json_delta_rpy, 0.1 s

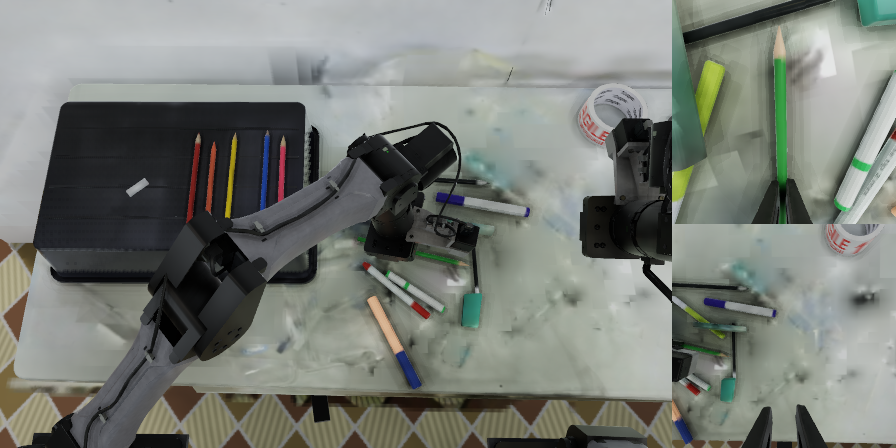R 275 -311 208, 40 0 -91, 0 -100 0, 19. L 309 -96 18, -9 -23 -97, -97 26 2, 6. Camera 9 -4 877, 37 1 -93, 1 -100 -1

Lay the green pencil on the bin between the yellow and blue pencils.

{"right": {"grip": 0.20}, "left": {"position": {"x": 8.9, "y": 18.0, "z": 31.4}, "rotation": {"roll": -0.7, "pitch": -0.4, "yaw": 8.9}, "grip": 0.00}}
